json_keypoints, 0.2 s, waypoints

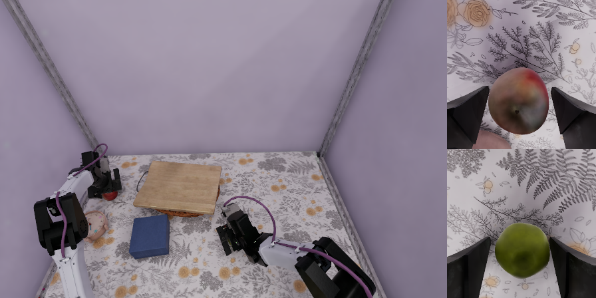R 296 -96 25, 60 32 -73, 47 -88 -1, 77. L 518 455 26, 45 13 -89, 28 -96 0, 81. Camera -75 -62 885, 71 0 -71, -2 -100 -1
{"right": {"points": [224.0, -135.1, 112.2, 273.9, -53.4, 25.2, 319.1, -138.9, 24.5]}, "left": {"points": [464.9, 439.6, 132.8, 532.5, 406.9, 26.4, 504.1, 504.0, 26.6]}}

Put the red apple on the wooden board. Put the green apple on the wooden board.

{"right": {"points": [225.1, -136.4, 112.6, 274.8, -54.4, 25.6, 321.0, -139.9, 25.7]}, "left": {"points": [466.9, 441.5, 133.7, 529.4, 428.1, 27.7, 512.8, 486.4, 27.9]}}
